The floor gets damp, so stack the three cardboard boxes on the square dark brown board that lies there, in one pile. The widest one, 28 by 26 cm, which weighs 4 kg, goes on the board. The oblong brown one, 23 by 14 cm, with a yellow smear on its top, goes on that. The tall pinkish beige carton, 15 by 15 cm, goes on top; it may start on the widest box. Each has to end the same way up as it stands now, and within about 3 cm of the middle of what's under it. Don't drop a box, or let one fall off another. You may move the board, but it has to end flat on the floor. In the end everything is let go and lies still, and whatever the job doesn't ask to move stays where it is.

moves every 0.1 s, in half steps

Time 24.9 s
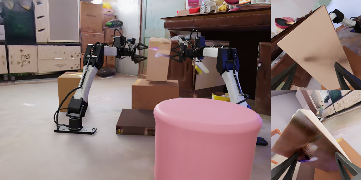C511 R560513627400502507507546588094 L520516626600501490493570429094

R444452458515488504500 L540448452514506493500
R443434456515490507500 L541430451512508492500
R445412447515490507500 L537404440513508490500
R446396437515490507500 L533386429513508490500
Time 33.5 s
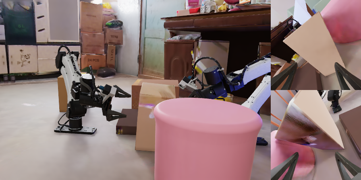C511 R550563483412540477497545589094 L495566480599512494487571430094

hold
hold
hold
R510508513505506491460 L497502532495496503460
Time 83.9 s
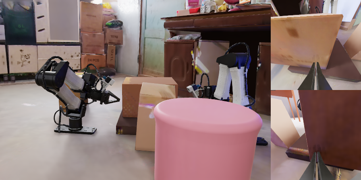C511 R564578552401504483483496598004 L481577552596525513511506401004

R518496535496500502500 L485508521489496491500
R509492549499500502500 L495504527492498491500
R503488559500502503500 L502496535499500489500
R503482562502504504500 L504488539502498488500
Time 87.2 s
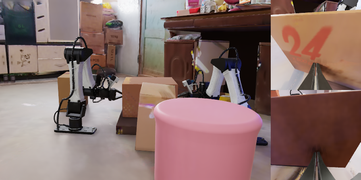C511 R563577587400501496496497600004 L488578586595516525525502403004

R478502477502486501500 L511502478499514504500
R461496468504484501500 L520488460503524500500
R447494461506482502500 L534478440505536494500
R435482454512478505500 L541462425512546489500
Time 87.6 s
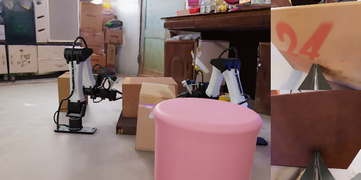C511 R562577587400501495495497600004 L488579585595518524524502403004

R422470443518474507500 L550448412518556484500
R420448431529466511500 L553426398529566480500
R416424420544460516500 L556404385542576475500
R413404407556454520500 L556386373553586471500
R411384398569450523500 L558368358564596467500
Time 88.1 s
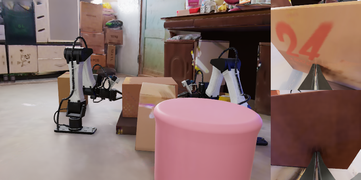C511 R562577587400501495495497600004 L488579585595518524524502403003

R411384395569450523500 L555368356564594467500
R413386392569450523500 L554368353564594467500
R414386390567450522500 L553370349564594467500
R415386386567450522500 L552370346565594468500
R415386383566450524500 L551370342565594468500
R416386379567450522500 L550370339565594468500
R418386373569448523500 L548370335564592467500
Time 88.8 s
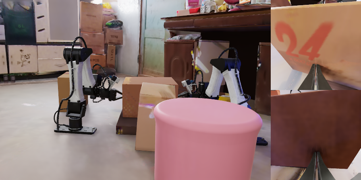C511 R562576587400500495495497600004 L488579584596518523523502403003

R419386368567448522500 L548370335565592466500
R422386365567448522500 L548370335565592466500
R423386361567448522500 L550370336566592467500
R426386358567448522500 L547370336566592467500
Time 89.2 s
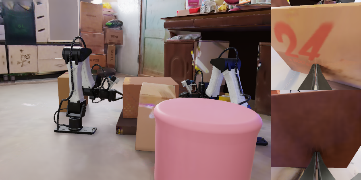C511 R561576585400501495495497600004 L488579581596518522522501403003

R425384355567446522500 L546372338566592467500
R425386355566444524500 L546372341566592467500
R425386355566444524500 L544374344565590468500
R427384353568444525500 L543374348565588468500
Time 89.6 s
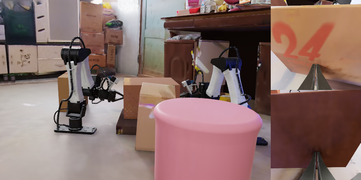C511 R561576583400501495495497600004 L488578577597517519519500402003

R428384352568444525500 L541374350565586468500
R428384352568444525500 L539374353565586466500
R429384353568444525500 L538374357565584466500
R429384353566444524500 L537374362566582467500
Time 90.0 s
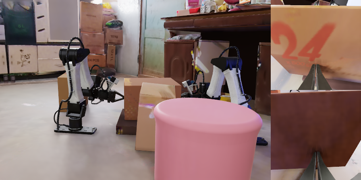C511 R562576581400501495495496600004 L488578573597517516516499401003

R431384352567444522500 L535376363566580467500
R431384352567444522500 L533376366566578467500
R431388354566444524500 L533376372566576467500
R431390357565444525500 L530380376566574467500
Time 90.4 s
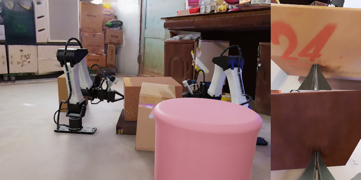C511 R561575578400501495495494600004 L488577569598516513513500401003

R431394357563444524500 L528384378564574467500
R434396357563444524500 L529384381564572467500
R435394356562444523500 L529382381565572468500
R437392354562444523500 L527382382565570468500
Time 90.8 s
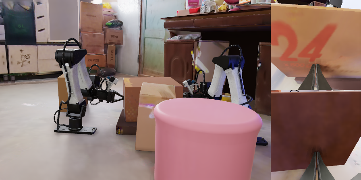C511 R561575576400502496496493600003 L488577566598516511511500401003

R437394354562444523500 L526382384565570468500
R437396354561442524500 L525384385565570468500
R437402354559442523500 L523388387562570469500
R439404351557442522500 L522392386562570469500
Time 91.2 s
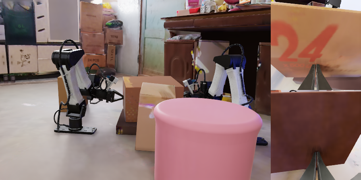C511 R561574575400502497497491600003 L488576563598517509509501400003

R440404349559440523500 L522390386562570469500
R442404348559438523500 L522388386564570467500
R443404346558436524500 L521388387564568467500
R443404349556438523500 L521388393562568466500
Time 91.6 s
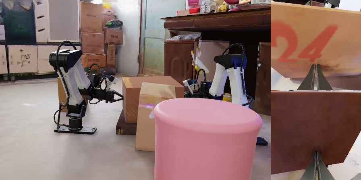C511 R561574573400503499498491600003 L487576561598518508508500400005

R443404352558436524500 L522388399562568466500
R444402355558436524500 L522386404563566464500
R444400358559436523500 L523384407565566463500
R444400358559436523500 L523386407565566463500
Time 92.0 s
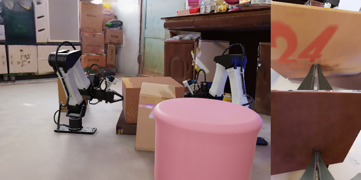C511 R561574572400503499499492600003 L487576560598518507507499400005

R444400358558436524500 L523384407566566464500
R444400358558434524500 L521384409566566464500
R444400358559434526500 L523384410566566464500
R444400358559434526500 L523384410566566464500
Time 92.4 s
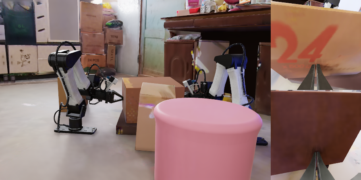C511 R561574572400503499499492600003 L487576560598518507507499400005

R444400358559434526500 L523384410566566464500
R442398353559434526500 L520384410566566464500
R443398349559434526500 L519384412566566464500
R443398343559434526500 L516384412566566464500
R441398339561434524500 L515384413566566464500
R442394335562432525500 L513382415567566462500
